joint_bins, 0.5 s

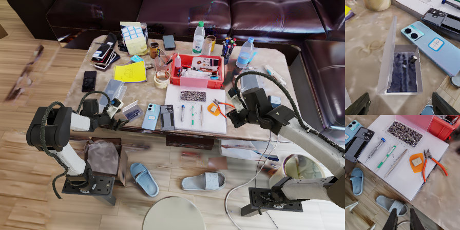R joints 37 75 63 -38 2 2, 288 -187 207, 52 36 -77, 57 -82 0, 17. L joints 4 96 29 21 40 34, 342 313 44, 56 -62 -55, -73 -68 2, 80. Camera -198 31 944, 53 3 -85, 7 -100 1

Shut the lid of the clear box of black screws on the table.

128 128 128 129 128 128 45 107 116 146 111 112 110 219
